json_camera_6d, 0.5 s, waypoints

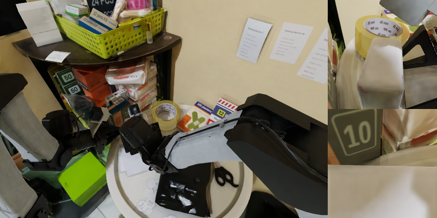R -89 81 616, -32 -18 93, 92 -29 26, 80. L -146 73 592, 86 -18 48, 48 64 -61, 0. Camera 534, -1 -68 -73
{"right": {"position": [-0.089, 0.081, 0.616], "rotation": [-0.226, -0.939, -0.260, 0.921, -0.293, 0.258], "gripper": 0.080}, "left": {"position": [-0.146, 0.073, 0.592], "rotation": [0.196, -0.750, -0.632, 0.479, 0.635, -0.606], "gripper": 0.000}}

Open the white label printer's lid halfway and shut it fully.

{"right": {"position": [-0.081, 0.079, 0.620], "rotation": [-0.221, -0.941, -0.255, 0.930, -0.282, 0.234], "gripper": 0.070}, "left": {"position": [-0.198, 0.061, 0.566], "rotation": [0.193, -0.748, -0.635, 0.451, 0.642, -0.620], "gripper": 0.000}}
